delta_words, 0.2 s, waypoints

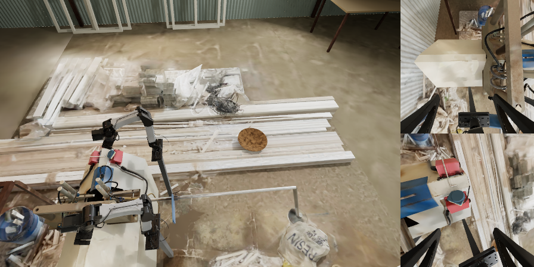R -661 1228 871, -32 91 27, 19 -22 96, 90. L -576 1101 236, -48 88 -4, -8 0 100, 95. Camera 1414, 0 79 61, 100 0 0

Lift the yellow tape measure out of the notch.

R left 15 down 33 near 15 tipaway 5 cw 10 tipleft 1 close 1
